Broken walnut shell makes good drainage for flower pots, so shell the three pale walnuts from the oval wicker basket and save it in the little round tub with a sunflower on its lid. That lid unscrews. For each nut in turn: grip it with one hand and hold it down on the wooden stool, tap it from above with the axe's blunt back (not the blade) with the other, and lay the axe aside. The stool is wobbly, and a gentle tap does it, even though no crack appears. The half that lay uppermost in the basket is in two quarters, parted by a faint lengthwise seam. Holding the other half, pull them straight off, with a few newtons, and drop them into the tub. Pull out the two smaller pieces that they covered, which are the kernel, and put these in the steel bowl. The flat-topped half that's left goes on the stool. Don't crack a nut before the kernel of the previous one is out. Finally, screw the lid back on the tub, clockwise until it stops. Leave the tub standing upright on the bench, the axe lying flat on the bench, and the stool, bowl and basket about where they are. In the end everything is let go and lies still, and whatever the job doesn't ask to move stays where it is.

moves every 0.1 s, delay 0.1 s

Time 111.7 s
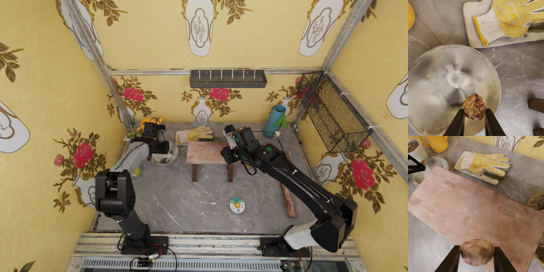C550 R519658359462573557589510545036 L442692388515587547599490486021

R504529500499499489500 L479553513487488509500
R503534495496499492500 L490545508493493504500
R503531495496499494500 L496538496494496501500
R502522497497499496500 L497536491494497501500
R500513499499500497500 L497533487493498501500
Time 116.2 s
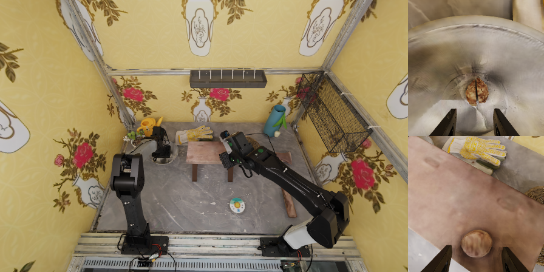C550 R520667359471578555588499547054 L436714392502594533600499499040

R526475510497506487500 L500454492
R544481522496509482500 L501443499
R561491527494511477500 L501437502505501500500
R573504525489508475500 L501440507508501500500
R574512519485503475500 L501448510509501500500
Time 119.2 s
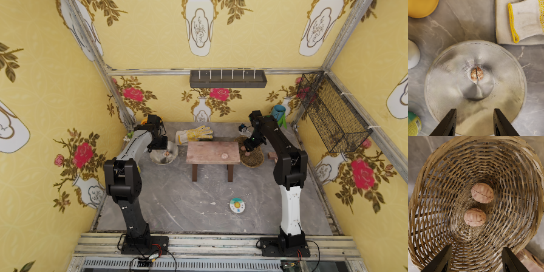C550 R561698391496599513580496560054 L436692390501594533600499499040

R500501496497501503500
R500501496497501503500
R500501496497501503500
R500501497498501503500
R500501497498501503500
R499501497498501503500
R500501496497501503500
R500501495497501503500
R500501496497501503500
R499501496497501503500
R499501496497500503500
R499501497498501503500
R500501497498501503500
R495509508504501508500
R491518517510500512500
R493525512508501512500
R497517509507502510500
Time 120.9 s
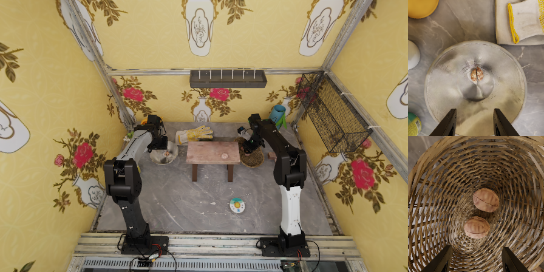C550 R560704392494599513580497560054 L436692390501594533600499499040

R498509508506502507500
R496508506503502506500
R495506502501501505500
R494508498499501504500
R496507496497501504500
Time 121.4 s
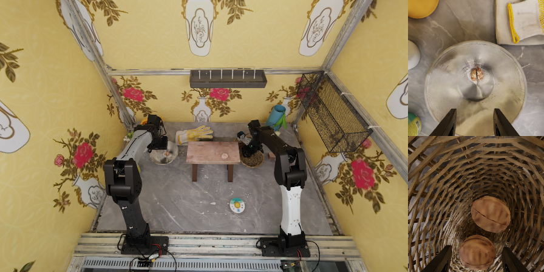C550 R560715392490598516580499559054 L436692390501594533600499499040

R498505495497501504500
R498502497497502504495
R498503497497502503495
R498502496497502503492
R498502496497502503492
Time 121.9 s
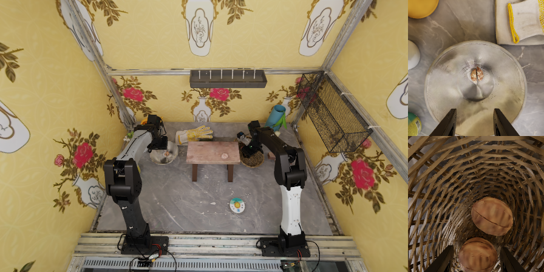C550 R560716392489598516580499559049 L436692390501594533600499499040

R498503496497502503492
R498503496497502503492
R498503496497502503492
R498503496497502503492
R498503496497502503492
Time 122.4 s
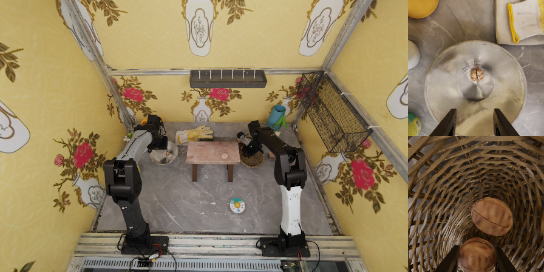C550 R560716392489598516580499559037 L436692390501594533600499499040

R499503496497501503495
R499502497497501502506
R503489493496501500500
R505475490495501498500
R503453491498504500500
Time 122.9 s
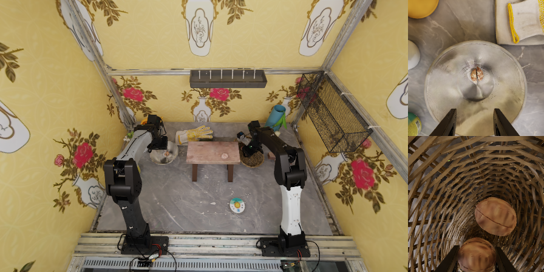C550 R559716392488598515581501559037 L436692390501594533600499499040

R499434495503507503500
R495420489508508506500
R491406483513508508500
R486402471516506508500
R481410459515504508500
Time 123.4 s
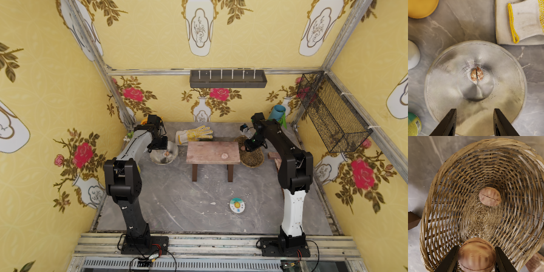C550 R558694389485597521585502552037 L436692390501594533600499499040

R477428446511501506500
R476441441509500505500
R476453436508500504500
R477458433508499503500
R476467432507499502500
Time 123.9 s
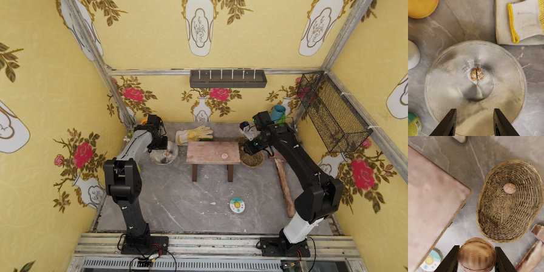C550 R547669367478592533584501554037 L436692390501594533600499499040

R475475433507499501500
R468492439504499501500
R461504445502499501500
R454519458500501500500
R447527468499502500500
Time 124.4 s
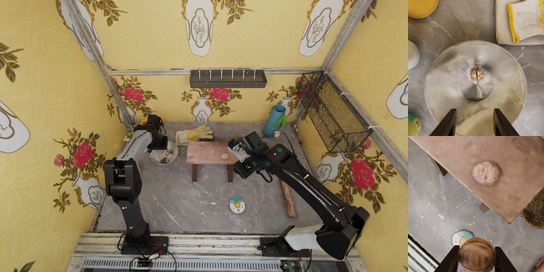C550 R532664341473590534579501562037 L436692390501594533600499499040

R445535478498504499500
R443542484497505499500
R447550487497507498500
R450553487497507498500
R455555487498507498500
